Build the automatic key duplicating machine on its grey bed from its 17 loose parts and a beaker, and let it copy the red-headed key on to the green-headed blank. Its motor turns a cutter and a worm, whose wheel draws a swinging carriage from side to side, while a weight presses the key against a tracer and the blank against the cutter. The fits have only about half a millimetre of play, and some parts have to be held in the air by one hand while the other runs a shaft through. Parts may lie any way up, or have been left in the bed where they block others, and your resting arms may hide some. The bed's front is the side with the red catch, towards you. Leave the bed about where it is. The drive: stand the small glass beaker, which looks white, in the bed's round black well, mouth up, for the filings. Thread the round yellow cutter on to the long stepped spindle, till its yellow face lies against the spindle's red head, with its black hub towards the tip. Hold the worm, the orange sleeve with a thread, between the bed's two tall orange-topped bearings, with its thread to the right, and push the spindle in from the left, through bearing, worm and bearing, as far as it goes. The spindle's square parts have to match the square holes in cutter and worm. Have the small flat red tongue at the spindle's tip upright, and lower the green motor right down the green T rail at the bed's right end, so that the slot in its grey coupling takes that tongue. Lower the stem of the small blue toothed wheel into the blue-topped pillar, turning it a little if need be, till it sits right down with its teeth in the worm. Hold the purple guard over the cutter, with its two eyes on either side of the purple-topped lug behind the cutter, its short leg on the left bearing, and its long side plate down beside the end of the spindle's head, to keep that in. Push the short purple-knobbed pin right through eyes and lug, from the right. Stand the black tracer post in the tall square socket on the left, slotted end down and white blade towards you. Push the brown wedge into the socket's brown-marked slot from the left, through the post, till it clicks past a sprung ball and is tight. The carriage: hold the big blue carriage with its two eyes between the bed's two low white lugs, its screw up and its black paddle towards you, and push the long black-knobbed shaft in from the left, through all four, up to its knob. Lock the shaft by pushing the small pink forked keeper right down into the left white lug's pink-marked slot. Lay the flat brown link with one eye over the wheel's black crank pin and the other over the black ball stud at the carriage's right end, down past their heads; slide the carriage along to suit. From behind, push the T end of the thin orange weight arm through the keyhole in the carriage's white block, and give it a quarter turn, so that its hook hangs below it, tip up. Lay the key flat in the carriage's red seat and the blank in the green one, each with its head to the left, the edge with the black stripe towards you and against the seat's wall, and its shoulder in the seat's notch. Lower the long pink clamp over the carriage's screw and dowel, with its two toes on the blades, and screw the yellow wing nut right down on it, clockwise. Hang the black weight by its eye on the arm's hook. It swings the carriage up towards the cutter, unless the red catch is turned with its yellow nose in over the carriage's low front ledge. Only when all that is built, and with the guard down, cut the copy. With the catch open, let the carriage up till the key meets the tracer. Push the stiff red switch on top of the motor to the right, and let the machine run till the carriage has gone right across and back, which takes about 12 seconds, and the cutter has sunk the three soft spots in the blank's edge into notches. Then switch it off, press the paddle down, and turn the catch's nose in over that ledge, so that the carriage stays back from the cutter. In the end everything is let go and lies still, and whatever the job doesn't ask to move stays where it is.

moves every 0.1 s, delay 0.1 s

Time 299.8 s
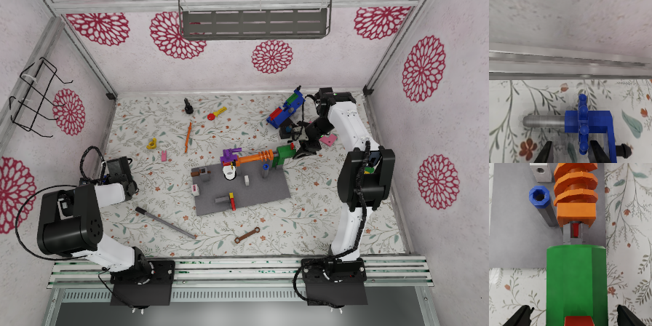C564 R538695357448585490480499598061 L370721335431565531510466594028

L502498511503503498500
L502498511503503498500
L502498510502503498500
L502498509502503498500
L502498508502502498500
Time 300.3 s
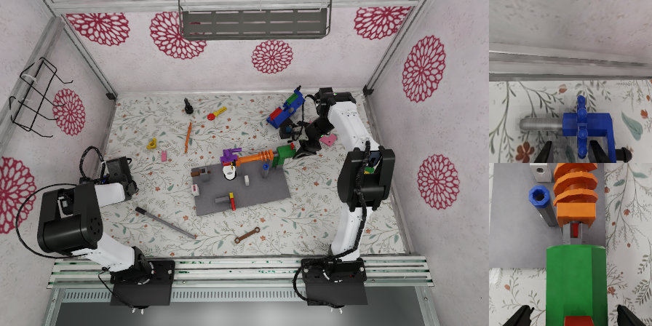C564 R538695357448585490480499598061 L370721336431565532511465593028

L502499505
L501499503
hold
hold
L500500499500500500472
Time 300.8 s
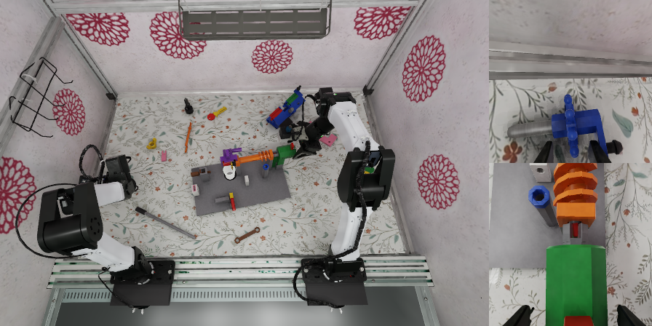C564 R538695357448585490480499598061 L370721338433565534512464592028

L500500499500500500472
L500500499500500500490
L500500499499500500494
L500500499499500500494
L500500499499500500494
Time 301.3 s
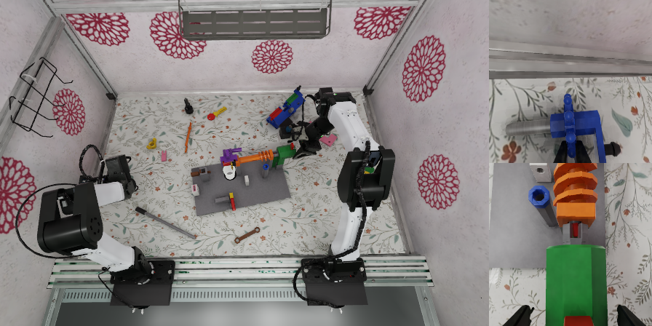C564 R538695357448585490480499598061 L370721338433566535512464592006

hold
hold
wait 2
R506492496498499500500
R511485491496498500500
R514476497495505499500
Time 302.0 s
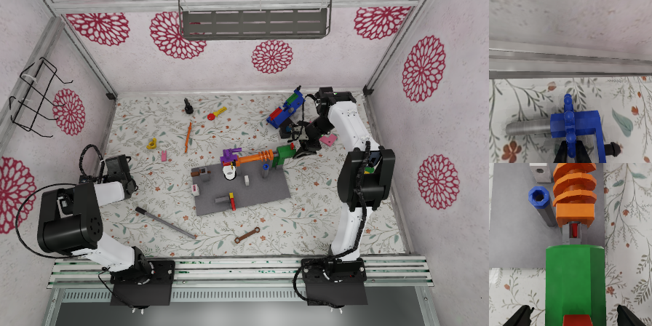C564 R539694357448585491480498598061 L370721338433566534512464593006

R516473503494512498500
R506476502492518498500
R497481499489523498500
R491485494487526499500
R488481495488528499500
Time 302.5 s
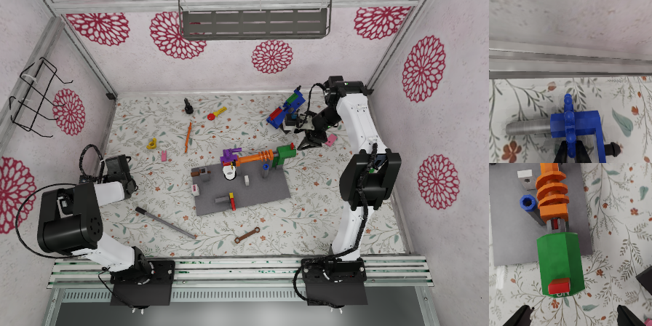C564 R542685360448586496496502600061 L370721338433566534512464593006

R485477494491528500493
R484473494493528501493
R484473494493529502493 L502493497498501499494
R484476496493529502500 L504486494495502498494
R485481496493527503495 L513479505496507497494
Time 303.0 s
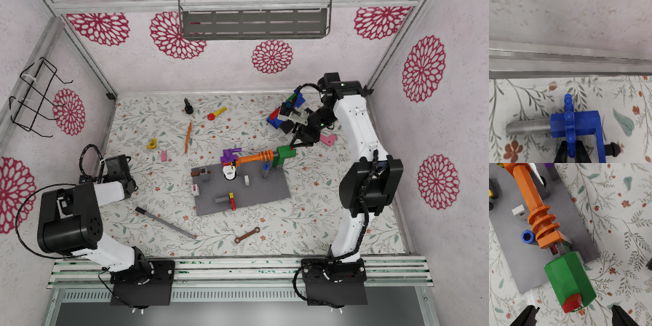C564 R536679359448585502527515595053 L370720337433567533512466593006

R486483496493524503500 L521474520500512496494
R489484497494522504500 L526476529502515495494
R489483497495521504500 L534480531502518494494
R488482496496521505500 L538483531501520494494
R487482496497519504500 L536484529502519495494
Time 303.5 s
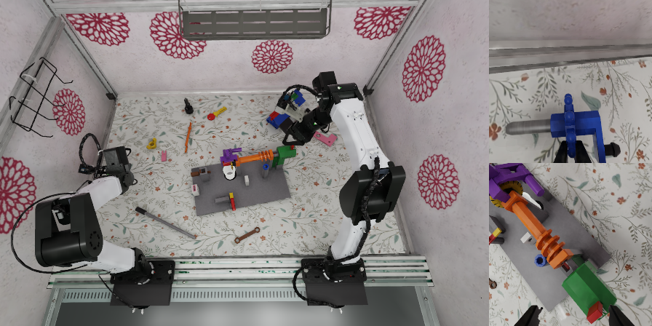C564 R532676358447585507552526582049 L377713343441571540523467592006

R486481496497519505493 L538482529502519495494
R487481497497520506493 L540481528503520494494
R488483497497518506500 L538480527503518495494
R488482497497519506500 L541479526504519494494
R487481497497519507500 L543479525504520494494
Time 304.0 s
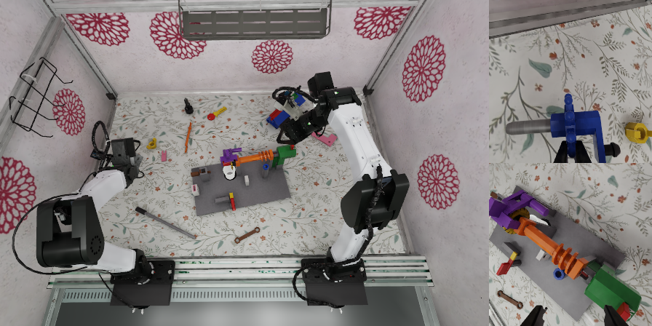C564 R527672356446583512567534566042 L390708352456574550541466585006

R487482496497517507500 L542480522504519495494
R487481497497518507493 L544478521504520495494
R487481497497518508493 L546476521504520494494
R487482497498517508500 L543476519505519494494
R487481496497517508500 L545475518505520494494
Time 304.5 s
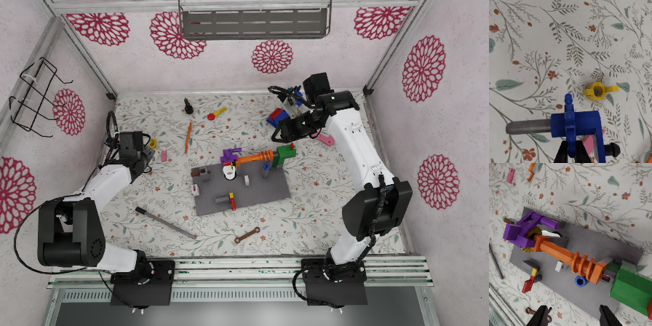C564 R523669354444581516577544547036 L404704358473577558557464574006

R487480497497518509500 L547475515505520494494
R487481498498517509500 L546475515505519495494
R487482497498517509500 L548473513506520494494
R487480497498517510500 L549472512506520494494
R488480498498516510500 L546473510506519494494
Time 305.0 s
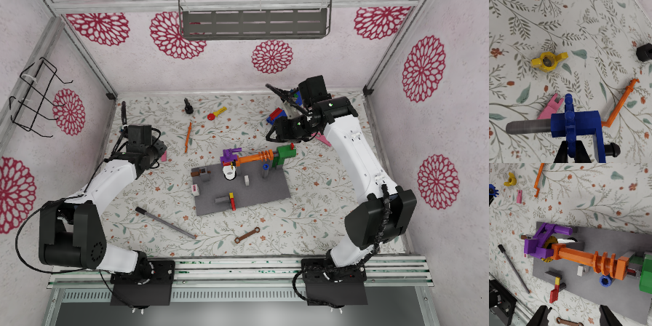C564 R519666351441578520580553526036 L419699362490578562570461560006

R487480498498516510500 L548471509506520494494
R486480498498517511500 L550470506506521494494
R486481497498515511500 L547470505506520494494
R487480497498515511500 L550469503506520493494
R487478498498516512500 L550468501507521493494
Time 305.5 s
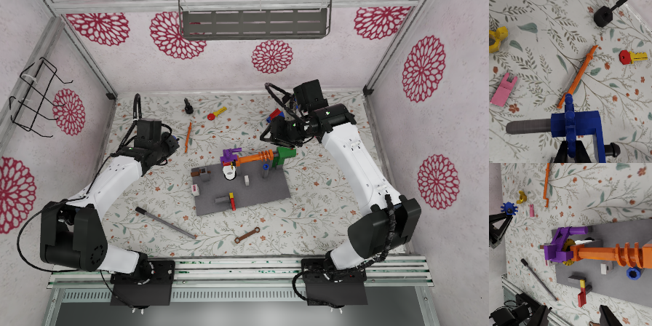C564 R514663349438575523578562505036 L434694363508578563579457543006

R487479498498515512500 L548469500507520493494
R486479498498515512500 L549468497507521493494
R486479498497515513500 L550466496507521493494
R487480498498514512500 L548466495507520493494
R487480498498513512500 L549464493507520492494
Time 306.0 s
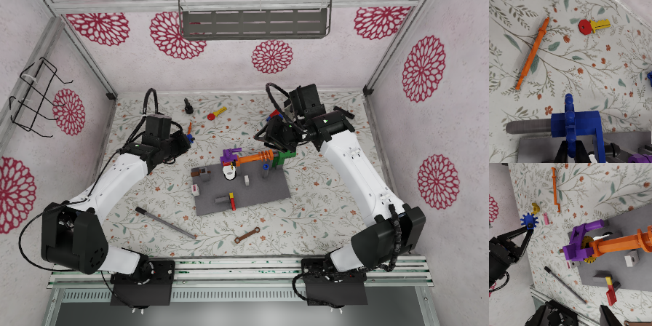C564 R510660346435571527570570484036 L449688361525576560585453524006

R486480497499513513500 L549464490507521492494
R487481498500511512500 L546466490507520492494
R487482498501510511500 L547464487507521491494
R487481501502509511500 L548463485507521491494
R488482501502508510500 L546463485507521491494
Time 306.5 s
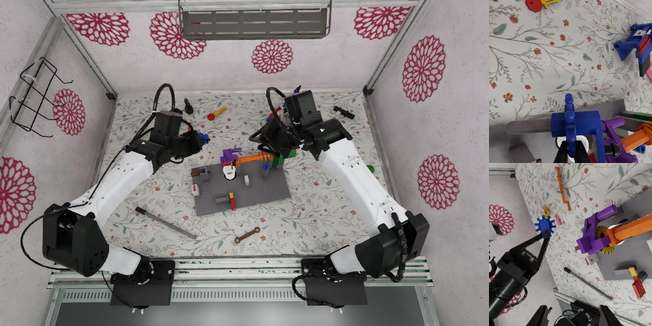C564 R505659343432568529560574468036 L463682357541574554586449505006

R489485501503506508500 L547462482507521491494
R489487501504505507500 L545463480507521491494
R489489500505503506500 L543464480507520491494
R492488501506502505500 L532469485506515492494
R495486503507502505500 L527470487506513492494
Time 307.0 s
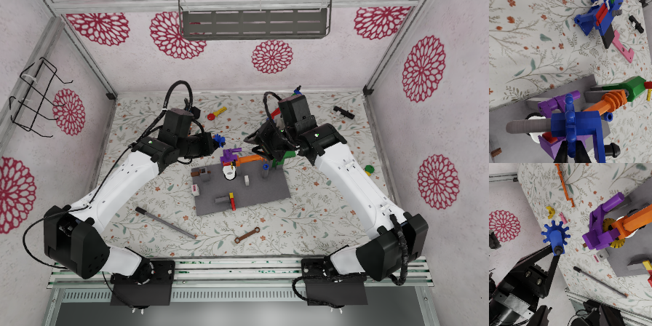C564 R502660342431566529554574461036 L477675351555571545582445486006

R497484504508501504500 L525471488506512492494
R498485503508501504500 L526470488506512492494
R498485503508501504500 L526469488507512491495
R498485503508501504500 L524470490507511492495
R498485503507500503500 L519474492506509492495
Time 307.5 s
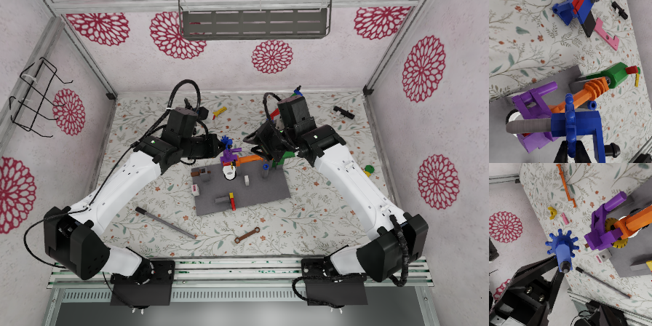C564 R501660342430565530553575460036 L482672347561569539579443478006

R498489503506500502500 L518473493506508492495
R498495502503500501500 L518474494506507493495
R498498501 L519473493506508493495
L520472493507508492494
L518474493506507492495
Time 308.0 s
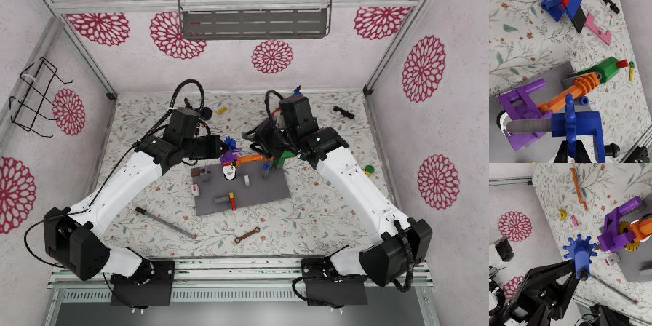C564 R501656343429561534551579465036 L485671345563568537577442474006

L515476495506506493495
L514476496506506493494
L513476497506505493495
L513477497506505493495
L512477497506505493495
L512477497506505493495
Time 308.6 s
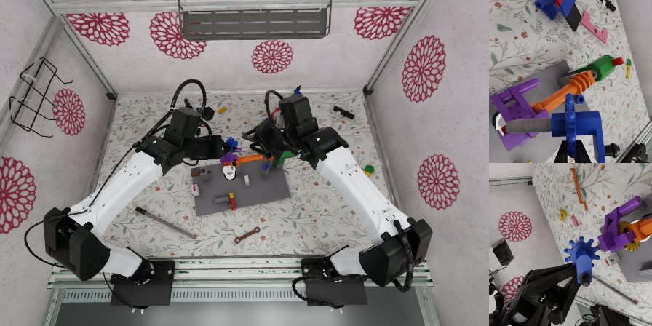C564 R501656343429561534551579465036 L486670344565567536576442472006

L511478498505504494495
L508482500505503495495
L505489502503501497495
L502497502
L501502501
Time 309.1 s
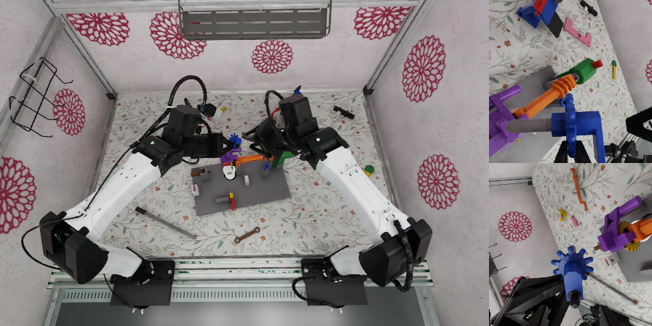C564 R501656343429561534551579465036 L489664344570562537572439466006

L500502501
L500503501
L499503501
L499503501
L499503501
L499503501
L499503501
L499503501
R494503504504496500500 L499503501
R488505507508492500500 L499503501
R488505507508492500500 L499503501
R487509509506494500500 L499503501
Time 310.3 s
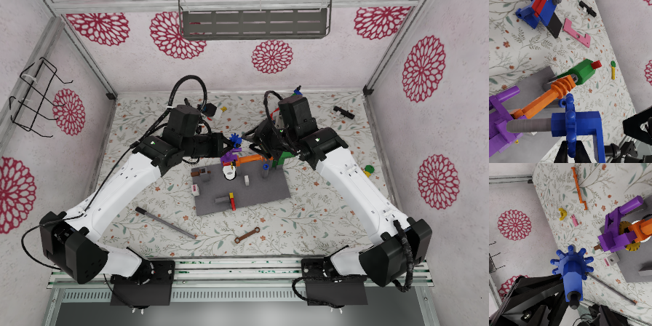C564 R500656343428561534552579468036 L490664344570561537571439466006

R487512510504495500500 L499503501
R489511509502496500500 L499502501
R490511508502497500500 L500502501
R490509508502498500500 L500502501
R489508507502498500500 L500502501
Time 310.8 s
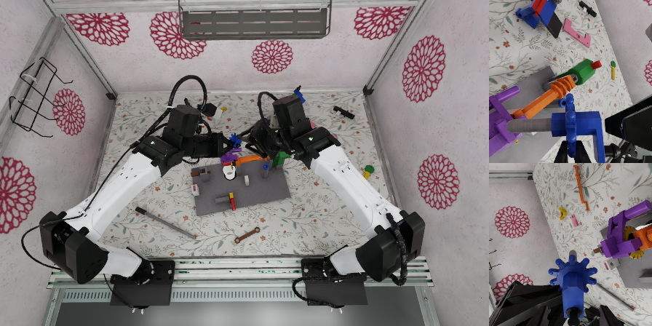C564 R497659344428560533553580471036 L490664344570561537571439466006

R490510508 L499502500
R491512509
R491512509
R493511508
R495509507
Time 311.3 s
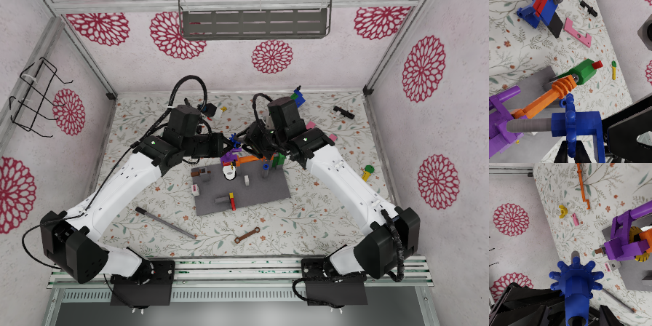C564 R494660345427560532554580472036 L490664344570562537572439466006

R496507507
R497506507
R497506507
R497506507
R498506505
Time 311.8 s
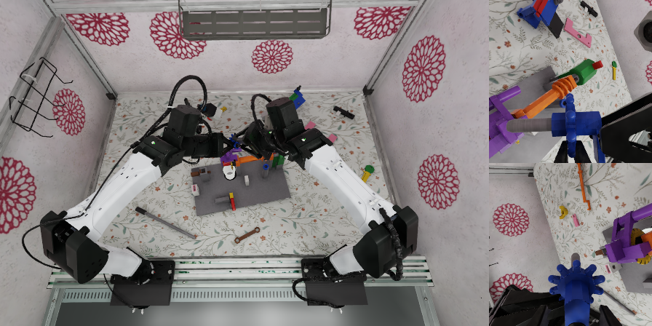C564 R493661345427560533554580473036 L489664344570562537572439467006

R499503503
hold
hold
hold
hold
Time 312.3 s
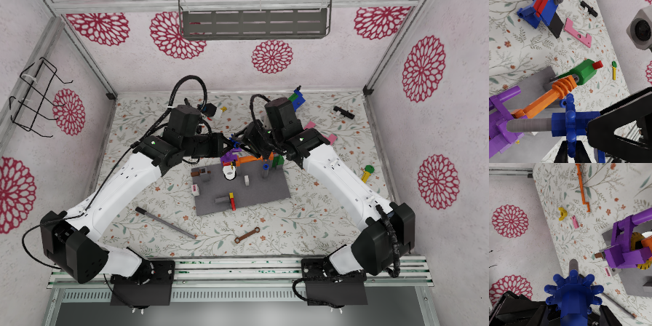C564 R493662346427560533553580473036 L489664344570562537572439467006

R500500500499499500464
R500500500499499500464
R500500500499499500484
R500500500500499500484
R500499500500499500484
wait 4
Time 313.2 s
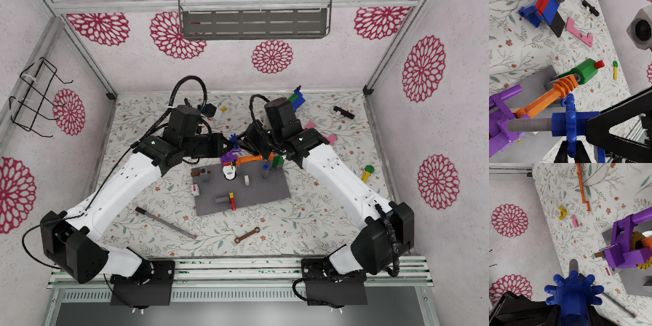C564 R493663346427560532554580473017 L489664344569562537572439467006

hold
hold
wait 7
L501499500501501499516
L501499500501501499516
L501499500501501499513
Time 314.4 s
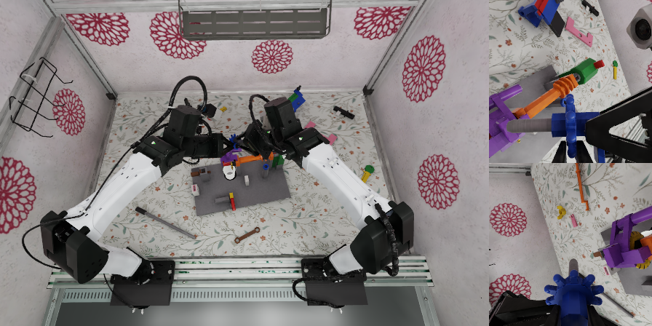C564 R493663346427561531554579473017 L489665344569562537572439467014

R500498501
R500497501
R499497501
R500497501
R500498501
R500498501
R500498501
R500498501
R500498501
R500498501 L492497495498499501500
R500498501 L484495491496500502500
R500498501 L476489484496501503500
L470486480496501504500
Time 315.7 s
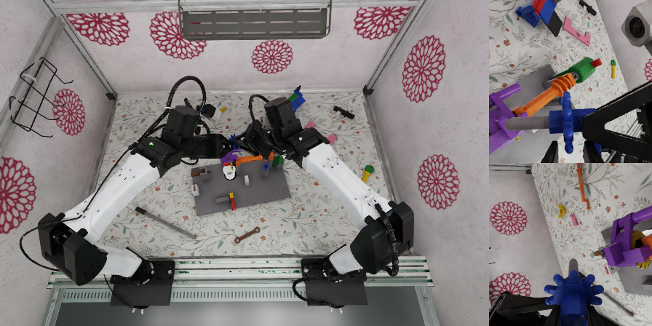C564 R492663346426560531554580474017 L488663342570561536571439466020

L462489484498501507500
L457492489499500509500
L457496494500500511500
L456501495499500512500
L455505494499500513500
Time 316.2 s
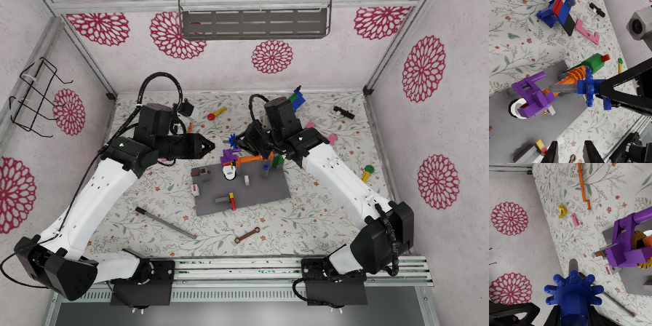C564 R492663346426560531554580473017 L473658340566565539575443467020

L453506494499499514500
L453507491498500514500
L452506489498500515500
L451508488497500515500
R505497498498501496490 L451509485496500515500
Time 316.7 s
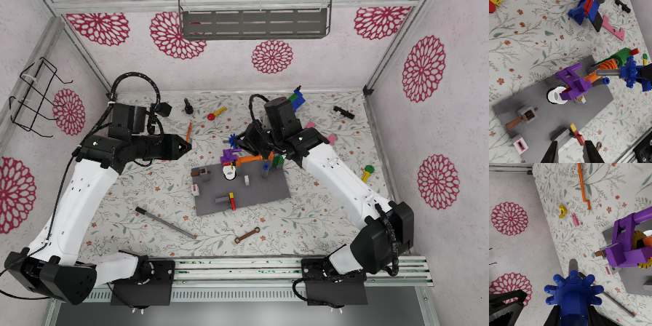C564 R492663346426560531554580473017 L456658339556572541583453469020

R510494496495501493490 L451510482496500516500
R513491494494501490490 L452509480495500516500
R514495496494501489490 L452509476494500516500
R514504498493501487490 L453509474493500515500
R513512500493501487490 L454510472492501515500
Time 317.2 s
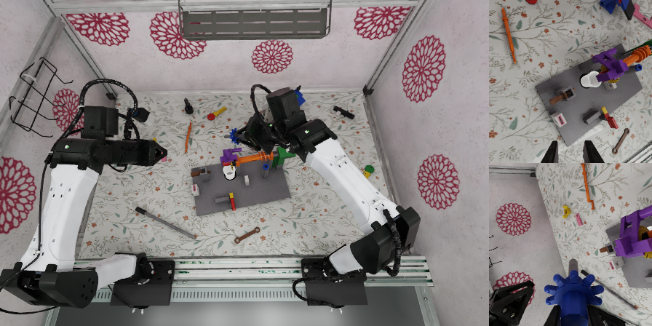C564 R494653345429562533556578473017 L438660335544579542589465473020

R515518501492501484490 L456509470491500514500
R517520500492500482490 L456507468490500513500
R515520500493500485490 L468506473491501510500
R518524497492499482490 L475505476492500508500
R522528495490499478490 L480505479492500507500
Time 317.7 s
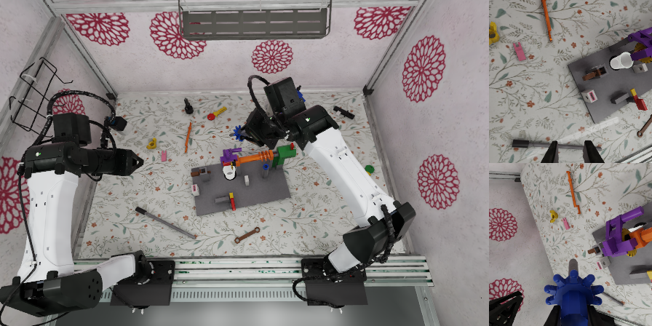C564 R497652346437571531565570470017 L423660328533585541594474477020

R524531497490498474490 L484504482493499505500
R526535497489497471490 L488504486493500504500
R528541494488495469490 L494504489493501503500
R529543493487494469490 L495504490494501503500
R531544491487493469490 L496504491494500503500
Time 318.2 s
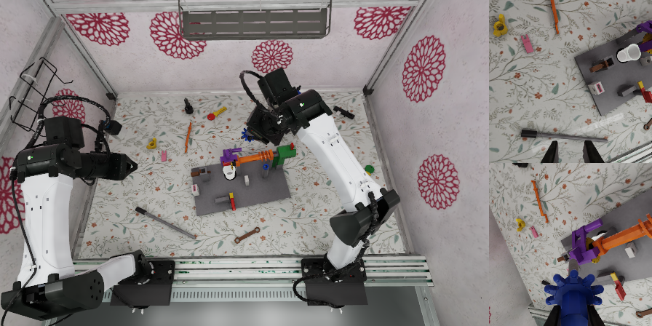C564 R503656348456586527580551467017 L420660325531586540594477477020

R531543490486492469490 L496505491494499503500
R529542490486491470490 L496504493494499502500
R528542489486490470490 L497503495495500501500
R525542486485491473490 L498503497497500500500
R522540483485492476490 L499504499
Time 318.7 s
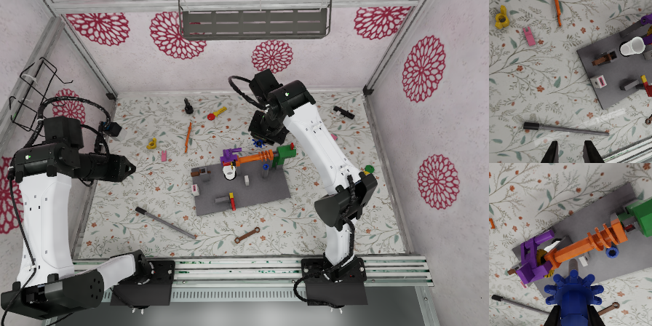C564 R511667349481597516593523470017 L419661323529589536595478478020

R517537485487494482490 L500503500
R513533487490495487490 L501503500
R511530488491497490490 L501503500
R510528488492497491490 L501503500
R509521488493497493490 L501503500
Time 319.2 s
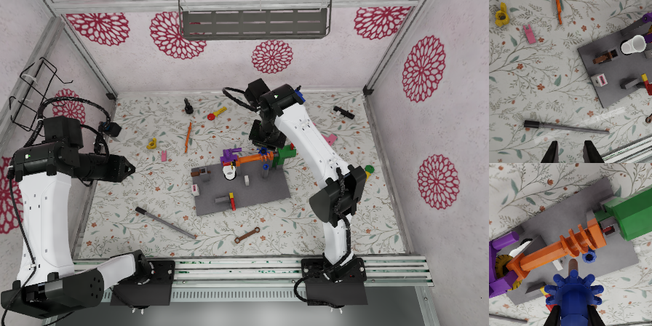C564 R514676348493599508596509473017 L418661323529589536595478478020

R509519487493497493490 L501502501
R510517485493498493490
R510516485493498493490
R510517485493498493490
R509515486494498494490
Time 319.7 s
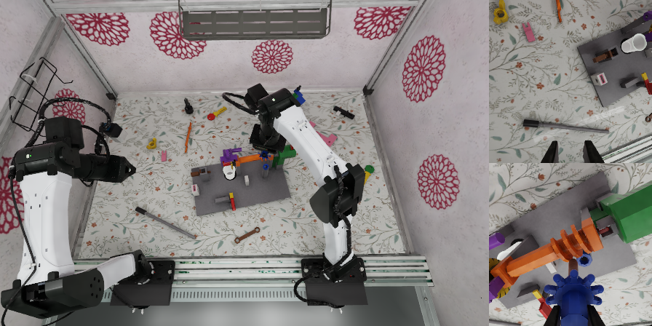C564 R515680347496600506596506473017 L418662322529589535595478478020

R508512486494498494490
R508508487495498495490
R507506488495498495490
R507506488495498495490
R507505488495498495490
R507505488495498495490
R507505488496498496490
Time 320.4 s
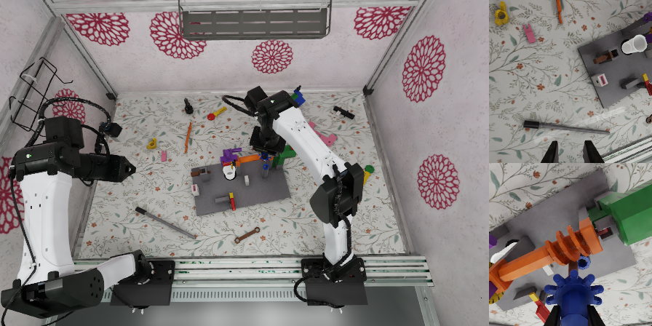C564 R515682346497600504596504473017 L418662323529589535595478478020

R506505490496499496490
R505502492497499497490
R503498496
R502498498
R501498499
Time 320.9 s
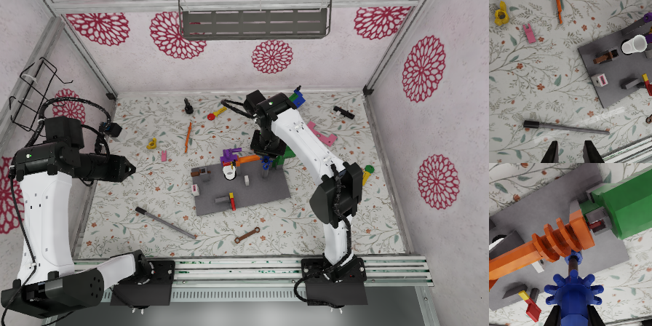C564 R516684344500600501597500475017 L418662323529589535595478478020

R500498500
R500498501
R500498501
R499498501
R499498501
R499498501
R499498501
R499498501
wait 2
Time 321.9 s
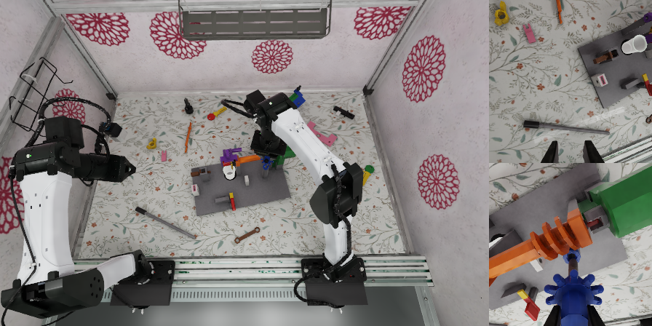C564 R517684343501600501597500475017 L418662323529589535595478478020

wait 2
R500503499500499501490
R499506498500498501490
R499509497499496501490
R498511498499496500490
R498511499498497500490
R498510499
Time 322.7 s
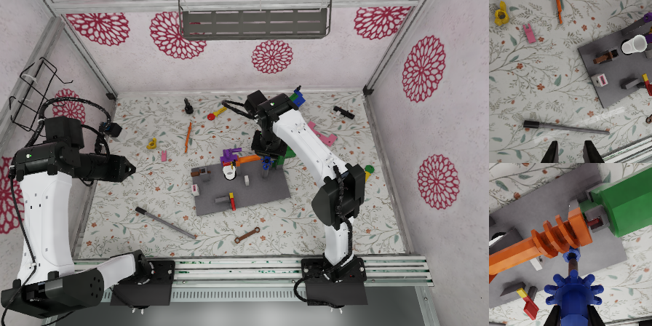C564 R517683343500600502597501477017 L418662323529589535595478478020

R499510499
R499510499
R499510499
R499508499
R498506499
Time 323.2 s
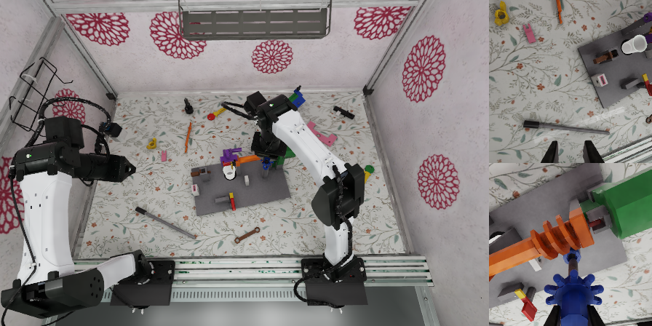C564 R517685343500600501598500478017 L418662323529589535595478478020

R498504500
R499504499
R499503499
R499503500
R500502500
R500502500
R500502500
R500502500
R500502500
R500502500
R500502500
hold
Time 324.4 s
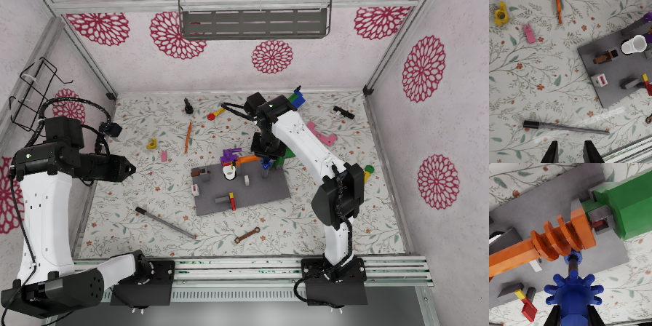C564 R516685343500600501598500478017 L418662323529589535595478478020

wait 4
R500501500
R500502501
R500503501
R500504501
R500505501
R500506501
R500507500
R500507500
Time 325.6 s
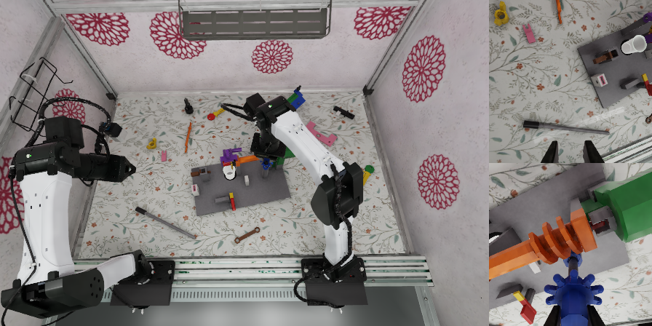C564 R516687343500600500598500478017 L418662323529589535595478478021

R501506500
R501503499
hold
hold
hold
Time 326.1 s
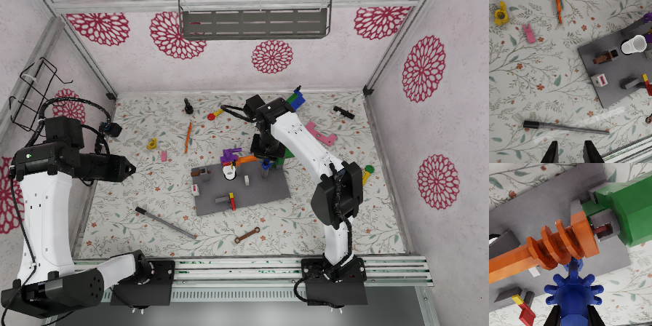C564 R516688343500600500598500478017 L418662323529589535595478478021

R500504500502501500490
R499508502503502501490
R499507501503503501490
R499502499502505501490
R499498499502504501490
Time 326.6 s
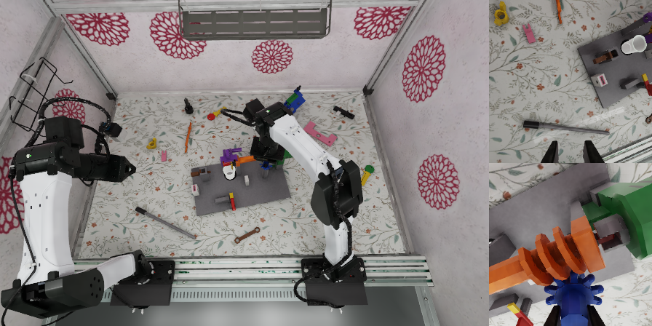C564 R516693343501600500598499478017 L418662323529589535595478478021

R499497500502503501490
R500497501502499501490
R501498501502496501490
R501499502503497502490
R500501503503498502490
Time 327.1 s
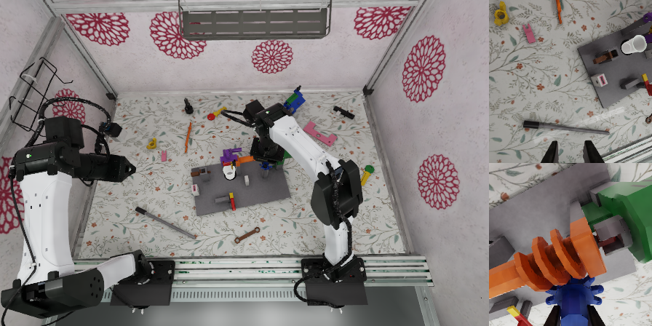C564 R516694343501600500597499478017 L418662323529589535595478478021

R500503502502499502490
R500503500
R500505499501500501490
R500506499
R500505499
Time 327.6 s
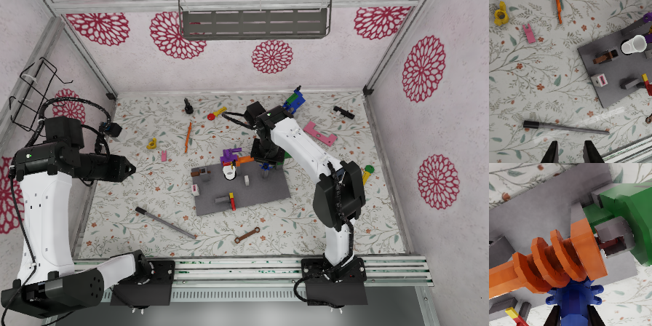C564 R516695343500600502598501479017 L418662323529589535595478478021

R500505500
R500505500
R500505499
R500505499
R500505499
R500505500
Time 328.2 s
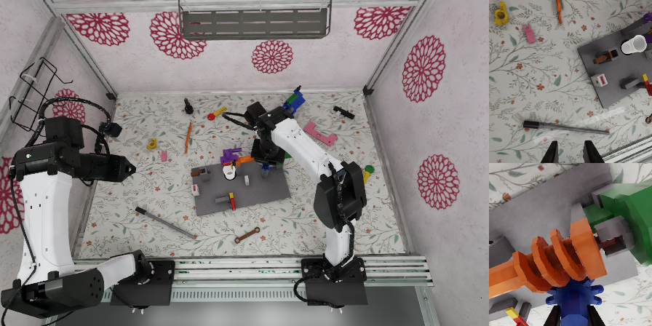C564 R517695343499600502598501479017 L418662323529589535595478478021

R500505499
R500505499
R500505499
R501505499
R501505499
R501505498
R501503499
R500501500500500500490
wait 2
R500501500500500500518
R500501500500500500518
R500500500500500500515
R499496502
R499496503
